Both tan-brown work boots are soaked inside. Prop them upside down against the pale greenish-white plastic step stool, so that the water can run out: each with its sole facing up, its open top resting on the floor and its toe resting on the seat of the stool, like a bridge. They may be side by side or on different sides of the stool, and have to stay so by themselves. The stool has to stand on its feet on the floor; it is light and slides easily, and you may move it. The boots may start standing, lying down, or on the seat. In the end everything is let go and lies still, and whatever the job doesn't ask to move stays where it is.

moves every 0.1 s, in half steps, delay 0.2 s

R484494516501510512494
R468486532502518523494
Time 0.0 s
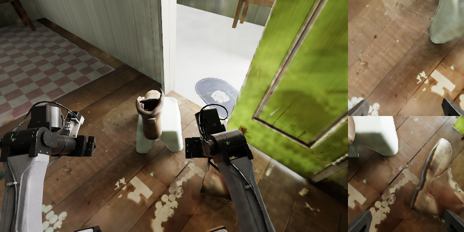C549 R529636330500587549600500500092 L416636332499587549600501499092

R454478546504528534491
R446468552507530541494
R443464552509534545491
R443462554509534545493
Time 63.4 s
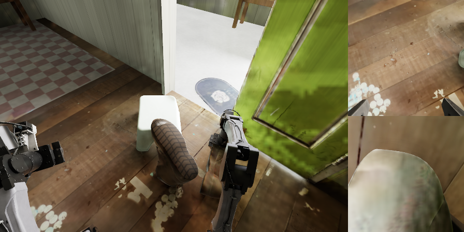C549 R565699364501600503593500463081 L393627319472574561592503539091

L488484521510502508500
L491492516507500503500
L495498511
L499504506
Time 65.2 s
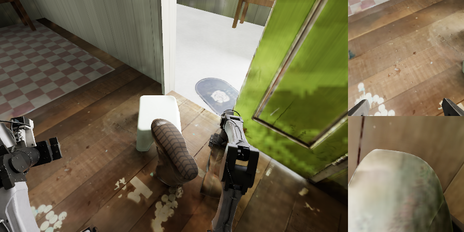C549 R566699363501600504593501462081 L390624322468568566592506538091

R572410491552532505490
R561410497555530506490
R552412501555526506490
R554410504555526506490
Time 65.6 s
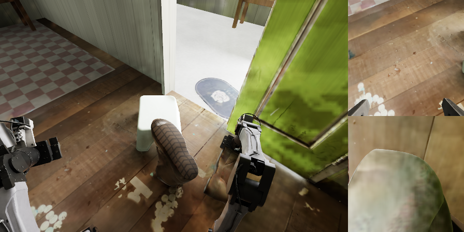C549 R579690356502598520585509448081 L390624322468568566592506538091

R553408509558526506490
R551404513561526504490
R545400522566526503490
R539394531570526502490
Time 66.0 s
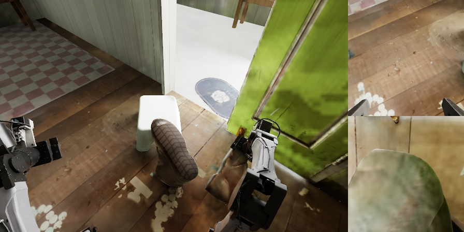C549 R587681351505593537575521438081 L390624322468569565592506538091

R531390542573524503490
R526386548576524503490
R517380556577522505490
R512374560579522506490
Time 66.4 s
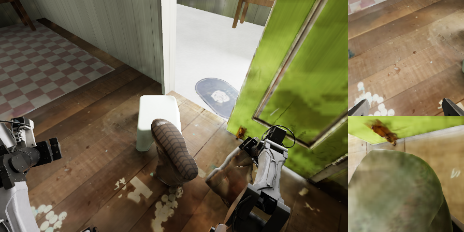C549 R593673347511584553565534432081 L390624322468569565592506538091

R502358567581520504490
R495344569582520506490
R497360563570514502490
R485342569572512501490
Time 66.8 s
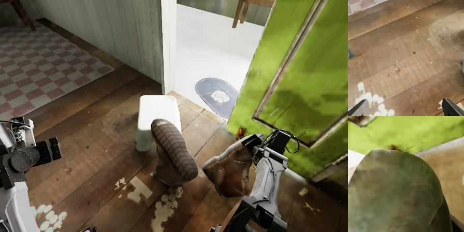C549 R594665350517571568554551433081 L390624322468569566592506538091

R485360559559506498490
R474334564567510498490
R488348552559508493490
R496358544555508491490
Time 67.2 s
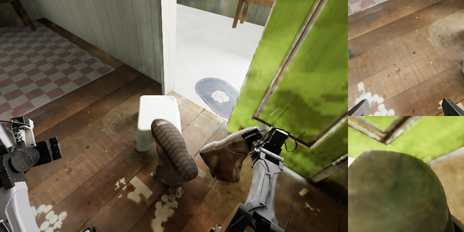C549 R591658355519561577546563438081 L390624322468569566592506538091

R488330552560510492490
R493338549558510489490
R496338547556506486490
R507340539555504484490
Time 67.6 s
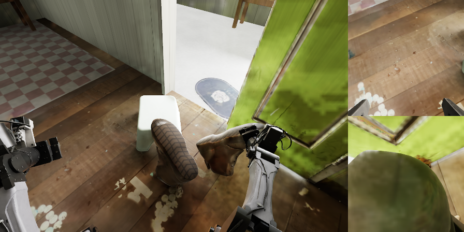C549 R587655357520559579540568439081 L390624322468569566592506538091

R517342535553504482490
R518342533555504481490
R516342533553504482490
R513352532552502481490
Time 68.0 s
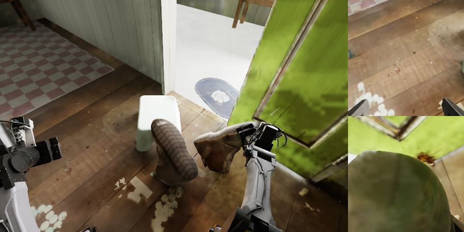C549 R585654359519558579539570440081 L390624322468569566592506538091

R493336549556506486490
R469338563555508491490
R448340575554510497490
R436350579552512501490
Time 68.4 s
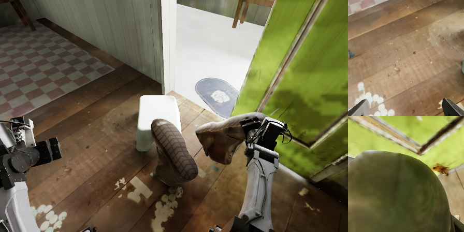C549 R585638361524545586540577449081 L390624322468569566592506538091

R441360580549516505490
R443376583546520507490
R447390588543522509490
R451412580538522510490
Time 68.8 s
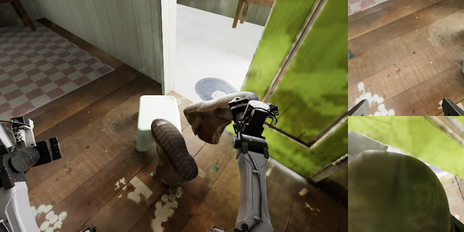C549 R569618371521529593539585465081 L390624322468569566592506538091

R457426571536522509490
R461430563535522508490
R484440550532520504490
R477440548533518506490
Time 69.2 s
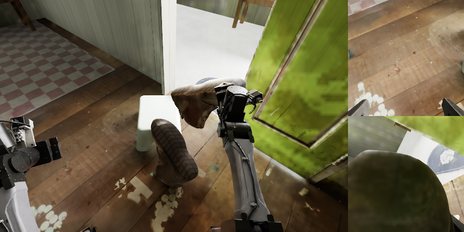C549 R555608380522522595534590472081 L390624322468569566592506538091

R465442548533518506490
R450436554535518508490
R458442549533514509490
R456446545534514510490
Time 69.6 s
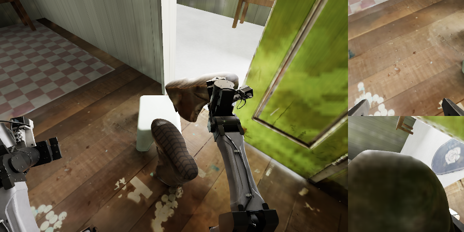C549 R547605384525519595531591474081 L390624322468569566592506538091

R456448542534516510490
R447446547534518510490
R460450540534516510490
R451456539532512512490
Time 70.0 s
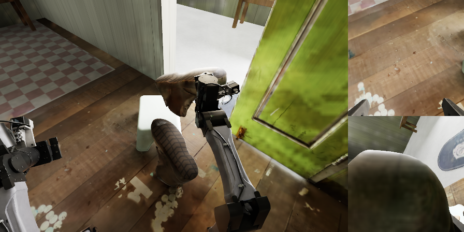C549 R537602389525516596529593477081 L390624322468569566592506538091

R447458537534514513490
R438458541534516513490
R452460536532514514490
R447468532530512515490
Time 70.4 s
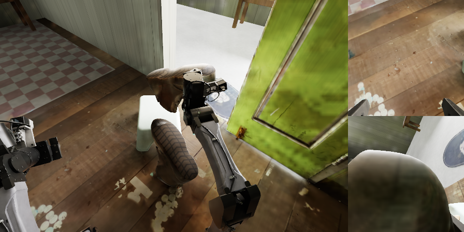C549 R526601392525513596528594480081 L390624322468569566592506538091

R446474530530514515490
R435474533530514515490
R452476529529514514490
R445484526527512515490
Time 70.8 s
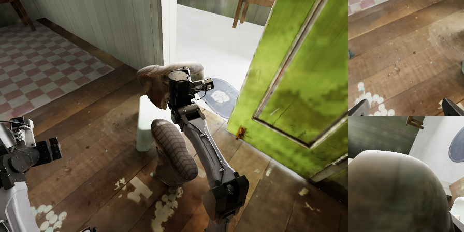C549 R515601395524510596526595484081 L390624322468569566592506538091

R442488526526514516490
R433488527527514518490
R448486524527512518490
R445496519526512516490
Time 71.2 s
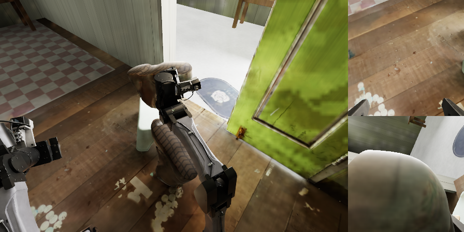C549 R504602397524508597526596486081 L390624322468569566592506538091

R442502518524512517490
R434504521524514517490
R449502518524512517490
R444510514521512517490
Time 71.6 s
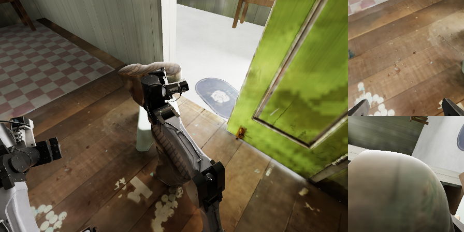C549 R493604399524506597524596489081 L390624322468569566592506538091

R443516513521512517490
R435520516521514517490
R450516513521512517490
R448524512519510516490
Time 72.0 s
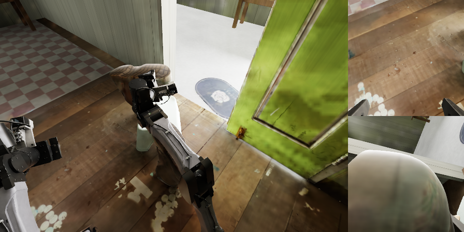C549 R482608400523504597523597491081 L390624322468569566592506538091

R446530511517510515490
R439534511519512516490
R452526509517512515490
R450538505516510513490
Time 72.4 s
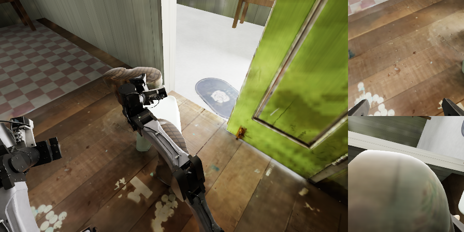C549 R472613401523502597522597492081 L390624322468569566592506538091

R450546505514510512490
R449552507515512511490
R461542507515512511490
R462552505513512508490
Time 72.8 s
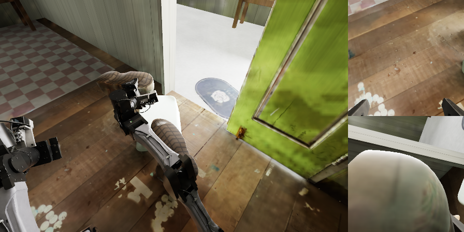C549 R463620401523501597521597494081 L390624322468569566592506538091

R461560503510512508490
R458566503513512508490
R470552502513510508490
R471562501509510506490
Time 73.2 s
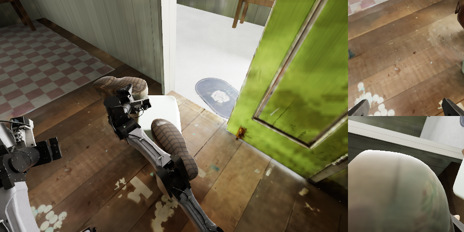C549 R455628402524501597522597494081 L390624322468569566592506538091

R473568499508510504490
R471576501509512506490
R477568502511512505490
R482568498509510503490
